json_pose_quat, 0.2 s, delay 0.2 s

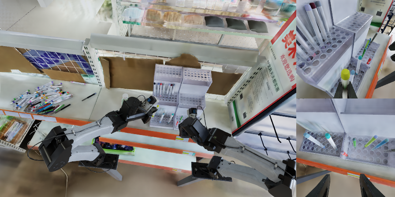R 185 -135 147, 61 23 -76, 14 -97 -19, 48. L 250 25 186, 51 -75 -41, -83 -56 0, 9. Camera -157 44 926, 54 3 -84, 9 -100 2
{"right": {"position": [0.185, -0.135, 0.147], "rotation": [0.112, -0.938, -0.035, -0.327], "gripper": 0.048}, "left": {"position": [0.250, 0.025, 0.186], "rotation": [0.253, 0.742, -0.395, 0.479], "gripper": 0.009}}

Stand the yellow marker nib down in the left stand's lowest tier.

{"right": {"rotation": [0.112, -0.938, -0.036, -0.327], "gripper": 0.049}, "left": {"position": [0.252, 0.023, 0.171], "rotation": [0.248, 0.748, -0.381, 0.485], "gripper": 0.003}}
